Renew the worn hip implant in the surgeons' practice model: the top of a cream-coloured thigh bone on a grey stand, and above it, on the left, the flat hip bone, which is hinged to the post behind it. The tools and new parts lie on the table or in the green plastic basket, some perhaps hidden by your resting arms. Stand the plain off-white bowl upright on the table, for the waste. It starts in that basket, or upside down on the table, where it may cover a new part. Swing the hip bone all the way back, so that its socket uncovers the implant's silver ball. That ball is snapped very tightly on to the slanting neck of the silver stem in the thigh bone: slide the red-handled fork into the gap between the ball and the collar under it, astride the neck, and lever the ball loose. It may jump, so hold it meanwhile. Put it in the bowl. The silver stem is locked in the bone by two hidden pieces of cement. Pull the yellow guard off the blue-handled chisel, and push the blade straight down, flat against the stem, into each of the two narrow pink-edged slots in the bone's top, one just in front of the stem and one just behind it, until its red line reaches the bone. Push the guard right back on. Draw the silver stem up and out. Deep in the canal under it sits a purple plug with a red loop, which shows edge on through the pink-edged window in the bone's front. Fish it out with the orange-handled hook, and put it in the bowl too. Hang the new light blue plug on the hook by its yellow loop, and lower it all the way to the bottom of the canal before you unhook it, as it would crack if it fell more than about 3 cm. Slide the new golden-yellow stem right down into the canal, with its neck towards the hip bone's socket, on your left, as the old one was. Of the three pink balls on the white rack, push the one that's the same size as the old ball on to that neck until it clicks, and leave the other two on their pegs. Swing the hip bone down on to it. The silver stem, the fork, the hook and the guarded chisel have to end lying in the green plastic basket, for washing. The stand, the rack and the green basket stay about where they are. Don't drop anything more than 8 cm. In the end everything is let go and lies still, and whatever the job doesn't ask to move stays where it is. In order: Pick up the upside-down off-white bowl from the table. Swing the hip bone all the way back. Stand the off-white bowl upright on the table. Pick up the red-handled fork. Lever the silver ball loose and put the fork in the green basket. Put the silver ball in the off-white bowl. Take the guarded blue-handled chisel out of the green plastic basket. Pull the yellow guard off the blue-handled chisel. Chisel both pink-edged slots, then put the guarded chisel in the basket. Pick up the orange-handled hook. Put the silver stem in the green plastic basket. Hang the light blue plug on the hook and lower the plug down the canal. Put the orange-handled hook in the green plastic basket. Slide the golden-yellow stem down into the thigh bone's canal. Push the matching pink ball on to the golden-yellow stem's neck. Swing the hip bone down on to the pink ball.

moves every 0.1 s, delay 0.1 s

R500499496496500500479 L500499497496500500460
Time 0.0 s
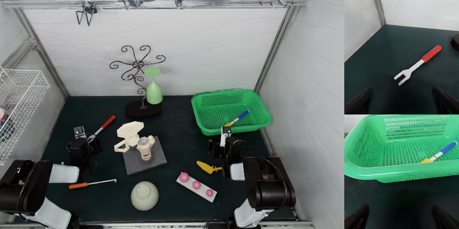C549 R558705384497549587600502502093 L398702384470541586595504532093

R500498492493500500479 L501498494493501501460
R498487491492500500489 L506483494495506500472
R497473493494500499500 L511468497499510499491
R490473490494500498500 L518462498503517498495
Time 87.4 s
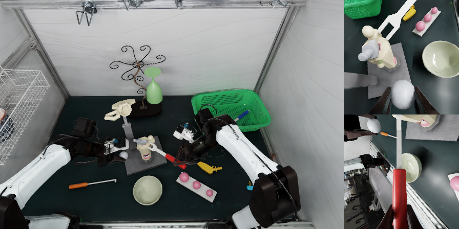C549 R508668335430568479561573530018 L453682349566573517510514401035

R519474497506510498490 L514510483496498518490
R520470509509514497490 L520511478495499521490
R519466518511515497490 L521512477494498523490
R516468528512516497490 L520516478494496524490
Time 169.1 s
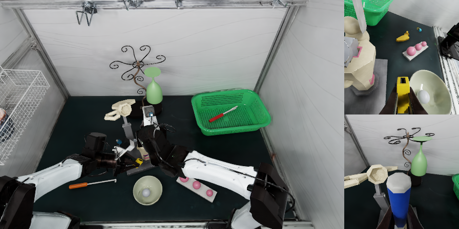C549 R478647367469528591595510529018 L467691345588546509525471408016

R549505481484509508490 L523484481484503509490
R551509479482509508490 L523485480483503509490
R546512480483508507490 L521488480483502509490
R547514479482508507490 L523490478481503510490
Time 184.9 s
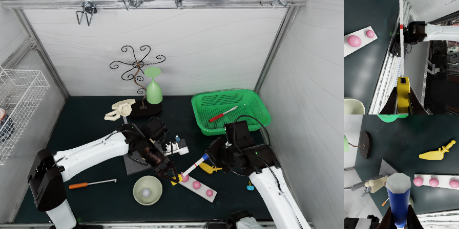C549 R534663343461579547557561445018 L504670320566558452523424440016

R496501497
R496501497
R497500497
R497499497
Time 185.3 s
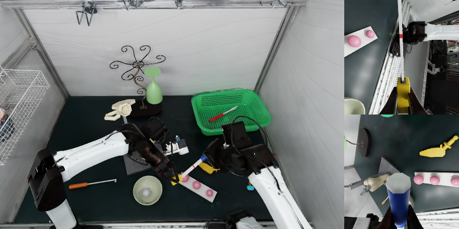C549 R532664342460579546557561445018 L504670320566558452523424439016

R499499497
R500499498501500498490
R502499499
R502499499
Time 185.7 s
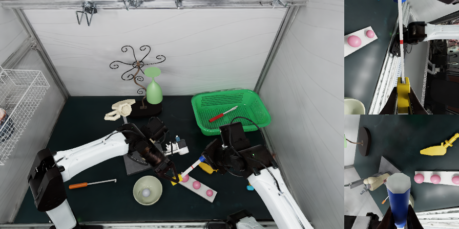C549 R531663342460579546557561445018 L504670320566558452523424439016

R502499499
R502499499
R502499499
R502499499
R502499499
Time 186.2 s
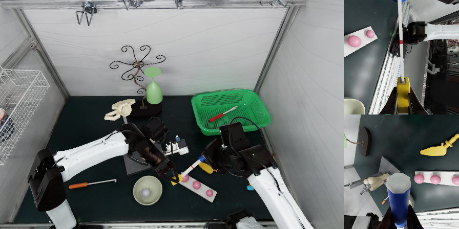C549 R531663342460579546558561445018 L504670320566558452523424439016

R502500499
R501500499
R501500499
hold
R501501498
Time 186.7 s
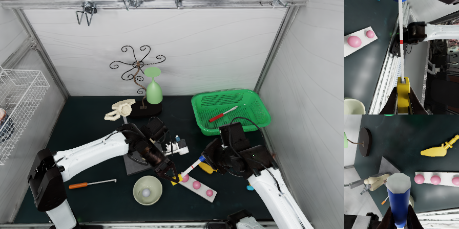C549 R531663342461579547558561446018 L504670321566558452523424439016

R501501498
R502501498499502501490
R502502498499504502490
R503503496498506503490
R502504495498507504490
R501506494497508506490
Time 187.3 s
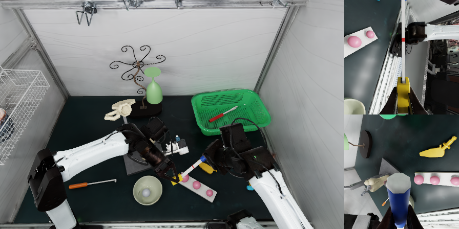C549 R532663341463579549556561444018 L505670321566558452522424439016

R499507494497508507490
R498508494497508507490
R497508495497507507490
R495508495497507508490
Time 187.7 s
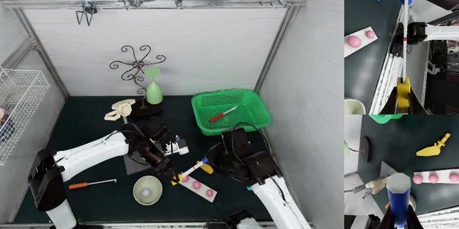C549 R533664339464578551549562439018 L505670321566558452522424439016

R494509494497506508490
R493508495498504507490
R493507495498502506490
R493506497498500505490
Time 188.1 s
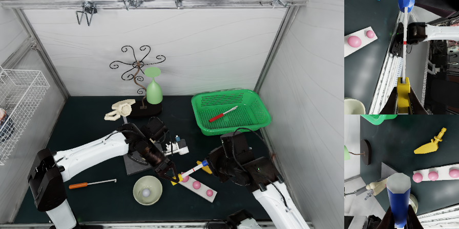C549 R533665337464577552543563436018 L504670321566558452523424439016

R493506498498499504490
R493505499499499503490
R493505499499499503490
R494505499499499503490
